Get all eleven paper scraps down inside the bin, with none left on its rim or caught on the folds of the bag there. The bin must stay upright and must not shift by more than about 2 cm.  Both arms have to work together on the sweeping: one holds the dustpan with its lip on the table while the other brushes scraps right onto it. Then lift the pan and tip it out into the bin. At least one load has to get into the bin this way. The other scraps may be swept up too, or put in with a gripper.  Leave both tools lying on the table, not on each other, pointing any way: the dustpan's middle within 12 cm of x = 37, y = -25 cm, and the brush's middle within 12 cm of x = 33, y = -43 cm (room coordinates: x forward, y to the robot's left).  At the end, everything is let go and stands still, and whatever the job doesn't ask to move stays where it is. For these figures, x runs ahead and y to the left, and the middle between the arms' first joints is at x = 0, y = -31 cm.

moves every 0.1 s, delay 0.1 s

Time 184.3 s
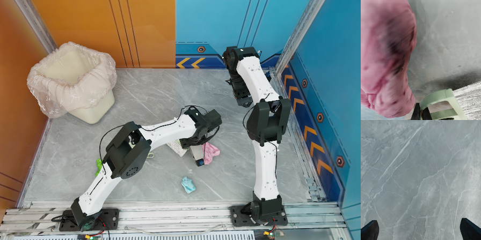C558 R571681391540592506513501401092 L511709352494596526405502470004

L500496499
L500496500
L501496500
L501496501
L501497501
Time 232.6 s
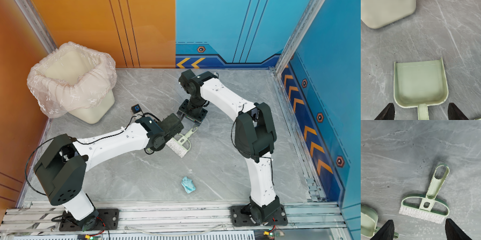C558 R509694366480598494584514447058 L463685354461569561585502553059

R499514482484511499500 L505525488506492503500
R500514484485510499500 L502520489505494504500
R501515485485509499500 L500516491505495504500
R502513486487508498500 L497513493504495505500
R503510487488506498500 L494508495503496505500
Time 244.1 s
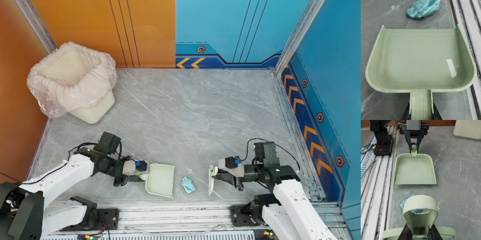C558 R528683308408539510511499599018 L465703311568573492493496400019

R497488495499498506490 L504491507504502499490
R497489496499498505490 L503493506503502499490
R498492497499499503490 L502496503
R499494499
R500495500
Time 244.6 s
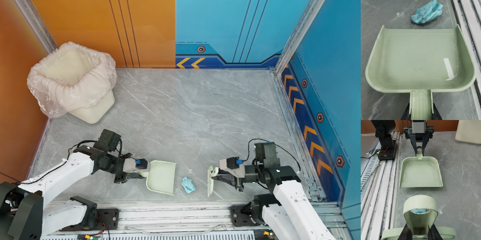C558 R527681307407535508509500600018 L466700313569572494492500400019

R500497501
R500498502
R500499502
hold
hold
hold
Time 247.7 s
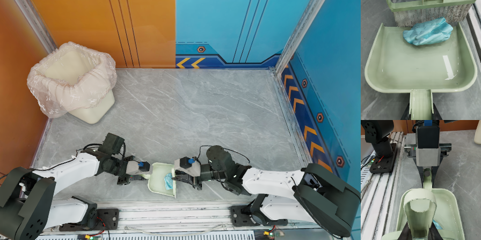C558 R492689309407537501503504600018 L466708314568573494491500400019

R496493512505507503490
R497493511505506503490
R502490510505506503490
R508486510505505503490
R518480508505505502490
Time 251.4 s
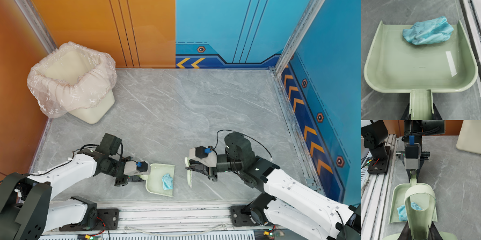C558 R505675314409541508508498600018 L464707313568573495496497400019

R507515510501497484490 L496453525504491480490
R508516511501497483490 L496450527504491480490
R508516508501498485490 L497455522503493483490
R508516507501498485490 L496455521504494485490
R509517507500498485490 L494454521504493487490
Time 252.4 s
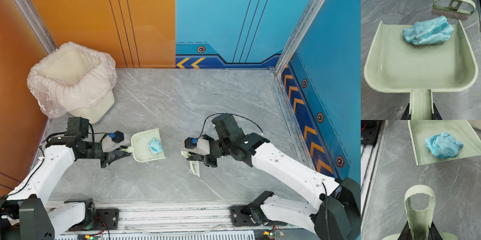C558 R506678323424565504499492600018 L453681331580556521526500403019

R511516508500498485490 L487454522503491492490
R511517507499498485490 L488455522503491493490
R511517507499498485490 L487455522502491493490
R511517508499498484490 L486455522502491493490
R511516507499498485490 L486457522502491493490
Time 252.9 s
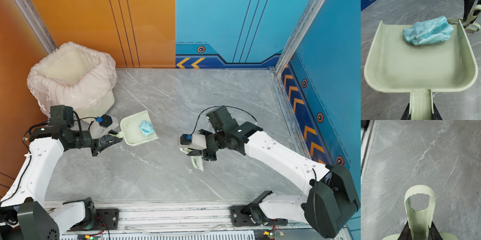C558 R507680328433574503494491599018 L447668339578553533539501408019

R512516507499498484490 L485458523502491494490
R513517507499498484490 L485459524501491494490
R513517506499498484490 L485460524502491494490
R513518506499498484490 L483460524502490495490
R514518506499498484490 L481460524502490495490
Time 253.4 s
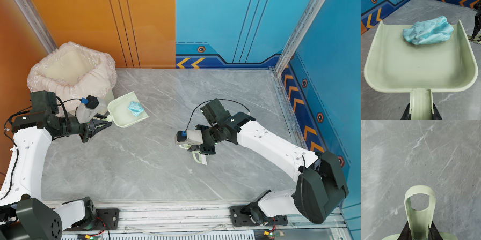C558 R508682333443582503490489599018 L440655347574551544551500414019

R513517506499498484490 L481461525503490496490
R513518506499497484490 L479462527503490496490
R514518506499497483490 L477464527502489497490
R513517504498497484490 L477467526502490497490
R514518504498497483490 L474470528502489498490
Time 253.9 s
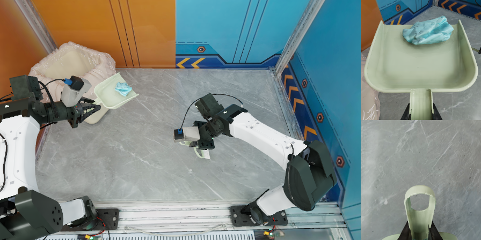C558 R510685339455589504486488598018 L432642356569549554562499422019

R514518505498497482490 L471473529502488499490
R514517503498497483490 L473477527502489500490
R515518503498497483490 L469480529502488501490
R515518502498496482490 L466482532502487502490
R514517501498496484490 L468484530503488502490
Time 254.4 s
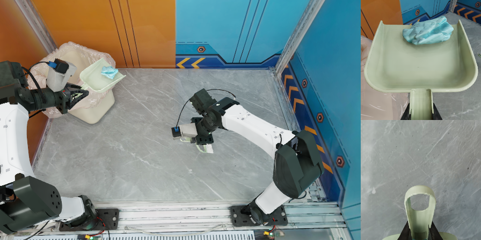C558 R512688344467594505482489598018 L422635364562549562572496431019

R514517502498496483490 L465486532503487503490
R515518502497496482490 L463486534504487503490
R514516501497496483490 L464484533505488504490
R514517501497496482490 L461485535505488504490
R516518501497495481490 L460486535504487505490
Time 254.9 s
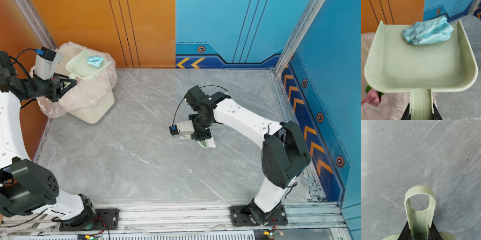C558 R513691350479598506478489597018 L411634373552552568582494442019

R514517500497496483490 L463486533504488505490
R515518500497496482490 L461488534504487505490
R516518501498496481490 L459489534503487505490
R515516500498495482490 L462488532504488505490
R516519501497495482490 L461489532502487506490
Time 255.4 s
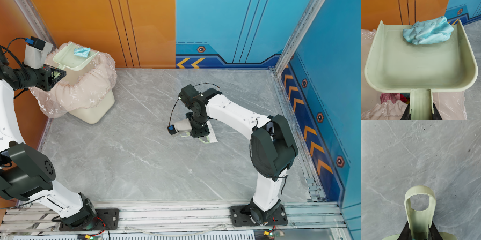C558 R514694355492599508473490596018 L399633383541555573589494454019

R517519500497495482490 L463491529501487506490
R516519500497496482490 L464490528501488506490
R516521498497496482490 L469494522500489505490
R515522497497496483490 L474495518500490504490
R515522496496496484490 L478495514500492504490
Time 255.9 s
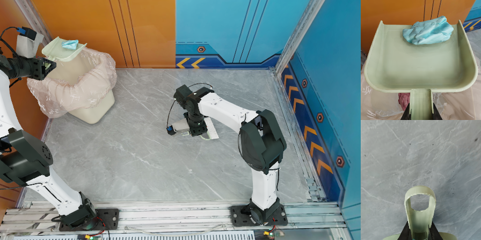C558 R516699359504599509469492595018 L389634392530559575594496466019

R514520496496496486490 L481493513501493504490
R513515494497497488490 L484492511502495504490
R512514492497497490490 L486493510503496504490
R510514491497498491490 L487493510503496504490
R510517490496498492490 L487492511503496504490
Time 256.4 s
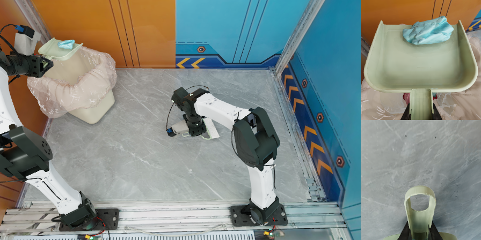C558 R517703361510599510467494594018 L385634394525563574596496471019

R510520489496498492490 L486491512504496504490
R510520488495498492490 L488492511504497503490
R511519487495498492490 L489492510504497503490
R511516486495498491490 L490491509504498503490
R512514486495498491490 L491490509505498503490
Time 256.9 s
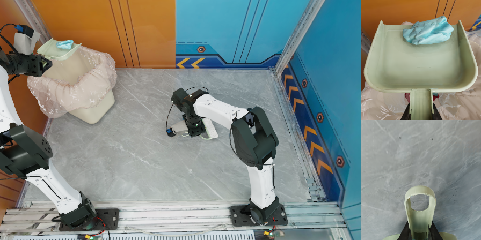C558 R516704362510599511467493594018 L384635394523564573596496473019

R512514486495498491490 L491490509505498503490
R512514486495498492490 L491491509505498503490
R511512487495498492490 L492491509505499503490
R508507490496499495490 L493493507505499503490
R505501495498500497490 L495495505503499502490
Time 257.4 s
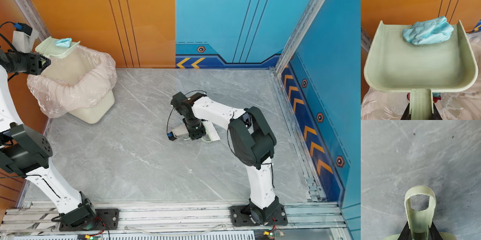C558 R518708360515599508466498594018 L383634396522563574597498474019

R503499497 L497497503
R502499498
hold
hold
hold
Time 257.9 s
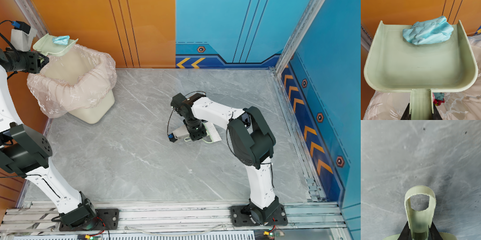C558 R519708359517598506465500594018 L382633397520562576597500475019

hold
R500504500 L497501497500501504490
R499508500 L493502495500502508490
R499511501 L485502490499503515490
R497511503 L480501486499504521490
R496510504 L477498482498505525490
R496509504 L478495479498506528490
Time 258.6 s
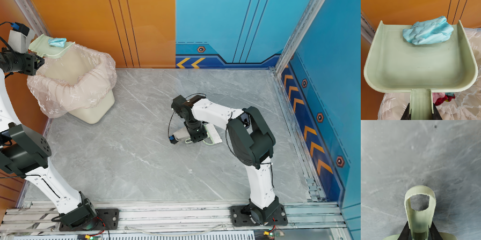C558 R520710357518598505465501594018 L376634396513564576596512474019

R495507504 L483490478497508529490
R496505504 L487485477497509530490
R496503504501500501524 L494479479496509530490
R496502504501500501524 L499477480496510531490
R496502503501500501520 L505475483495510530490
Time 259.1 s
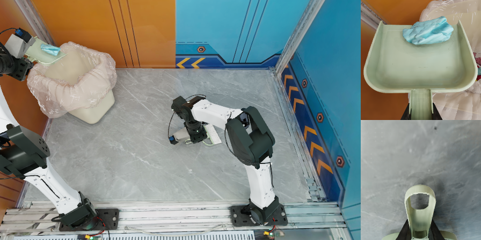C558 R520711358518598506465501594021 L369634392499569573587537467019

R496501504 L509476485494510530490
R496493503 L515475488494511530490
R497485503 L515478490493510529490
R497476503 L515480490492509529490
R496467504 L515478491492509529490
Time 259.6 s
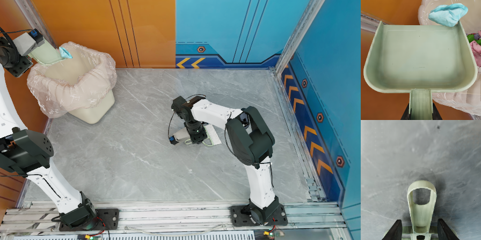C558 R520711357519598505465502594041 L371626391482569570563563454019

R500462502502501502500 L515481492492509529490
R504459499502501502500 L516485494491509528490
R511460494502502502500 L515491495490508528490
R514463492503503502500 L516488495491508527490
R511472495503503502500 L510489494493505521490
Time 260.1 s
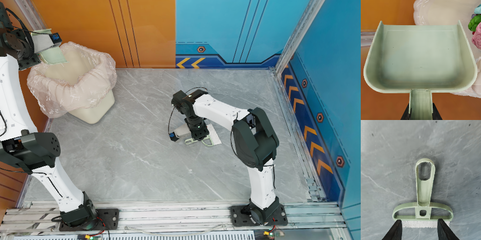C558 R521702356519598504465503594041 L377621392470567568536574443019

R514480494502503501500 L510487494494505521490
R515486495501504501500 L511486494494505521490
R515488495501503501500 L510488494495505518490
R510487499502503502500 L512487495495505517490
R504488501503502502500 L509488495496504515490
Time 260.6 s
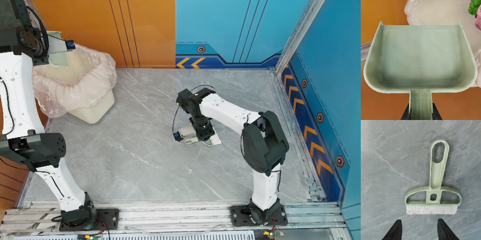C558 R526696353519598504467503594041 L383620393460564565511574434019

R502490502502502502500 L508487494496504515490
R502492502502502502500 L509489495496504514490
R502492503502502502500 L506490495497503511490
R501492503502502502500 L506490495498503510490
R501492503502501502500 L507490496498503511490
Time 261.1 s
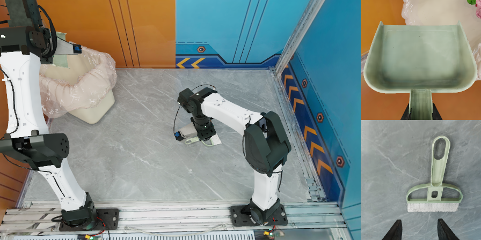C558 R526695353519598504468502595041 L386618394455562564497571430019

R500494502 L506490496498503509490
R499496502 L505492495499502507490
R499499501 L502493494500501504490
L501493494500500503490
L501493494
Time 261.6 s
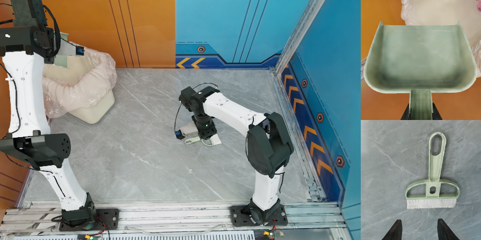C558 R527694353518598506468500595041 L387618394452560564490569428019

L501493494
L502493494
L502493495
L502494495
L501495495
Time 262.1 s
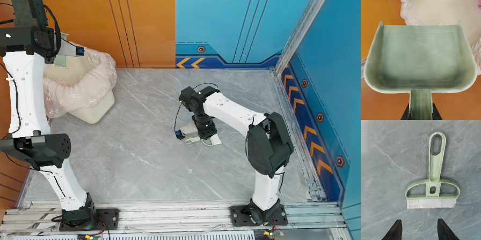C558 R527694353518598506468500595041 L387617394451560564489568428019

L501496496
L501499498
L500502500
L500503501
L500502501
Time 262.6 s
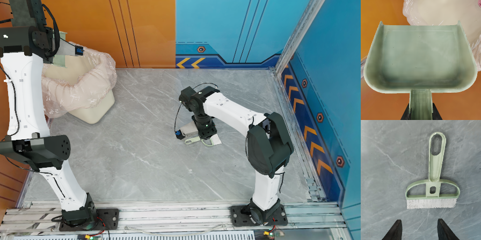C558 R527694353518598506468500595041 L387615392451559564489569429019

L500502501
L500502502
L500503502
L500503502
L500503502
L500503502
L498504502501499498490
L496505502502498495490
L491507502503496491490
L488505501506494486490
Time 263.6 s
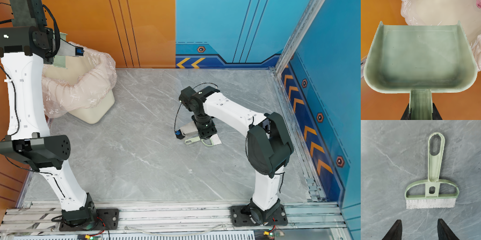C558 R527694354518598506468500595041 L387616392451560564490569428019

L482506499508492481490
L481508498509492477490
L482512498509492474490
L484514498509492472490
L487516497508492471490
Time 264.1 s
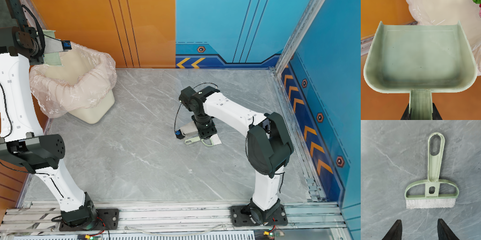C558 R527694354518598506468500595041 L379617391456562565513575436019

L490517497508493470490
L491519498507493469490
L492519498507493468490
L503511496508495468490
L514508495508497468490
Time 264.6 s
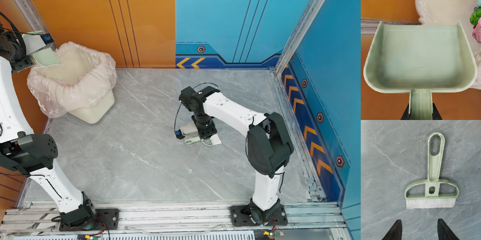C558 R527694354518598506468500595041 L372621388467567566541573446019

L532504492507501469490
L545496487507503472490
L546486485508504477490
L549486484507505481490
L552493486505506483490
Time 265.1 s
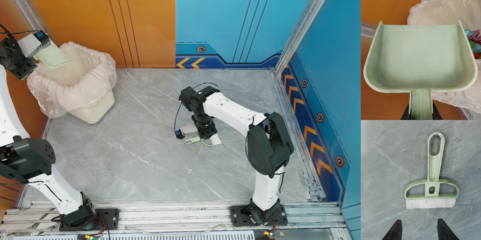C558 R527694354518598506468500595041 L380623384488570570565559452019

L553501489503507484490
L551504491503508485490
L548505493503507487490
L547505492503507488490
L548506493503507489490
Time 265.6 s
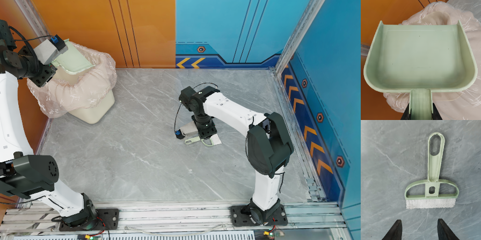C558 R527694354518598506468500595041 L398626379504572570569549447019

L547508493503507489490
L545509493502507490490
L544511493502507490490
L544512494501507490490
L543514493501507490490
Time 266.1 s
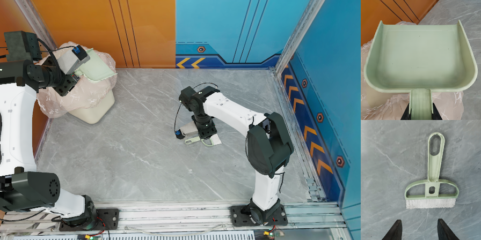C558 R527694354518598506468500595041 L416633375516572567568541440019

L542516494501507490490
L541519494501507490490
L540519495501507490490
L539521497501506490490
L537523498500506490490
